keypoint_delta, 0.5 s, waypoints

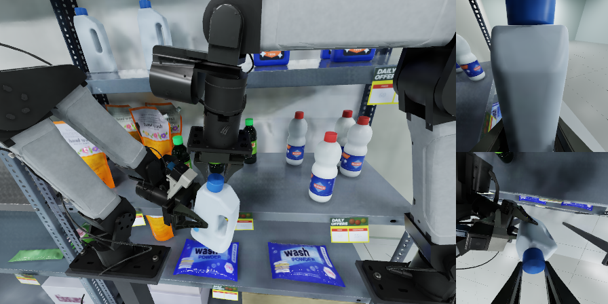R -33 207 314, -16 97 18, 99 15 5, 34. L -61 325 334, 89 18 -41, -42 5 -90, 50. Camera 420, -2 45 90, 100 5 0

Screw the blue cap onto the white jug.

R496505504506500507497501493 L502497503517494535484497463
